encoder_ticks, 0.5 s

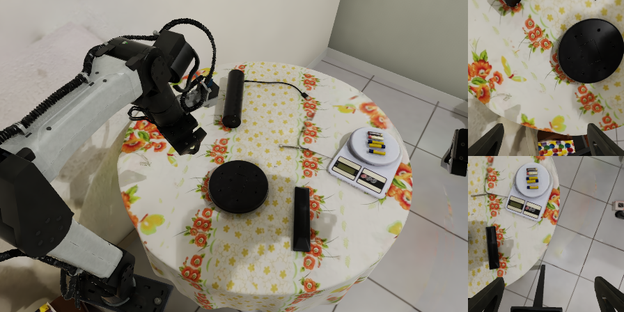R joints -13 77 99 -84 -7 -12, 278 -314 312, 48 1 -88, 1 -100 -1, 93. L joints -10 82 81 -72 1 25, 295 219 207, 28 -6 -96, -55 -83 -11, 89. Camera -113 -15 712, 60 17 -78, 27 -96 0
1901,2926,3173,1095,1971,1911,93,1939,2981,2970,1226,2054,2333,89

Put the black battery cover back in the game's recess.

1901,2926,3173,1095,1971,1911,94,2084,2883,3033,1183,2072,2098,94
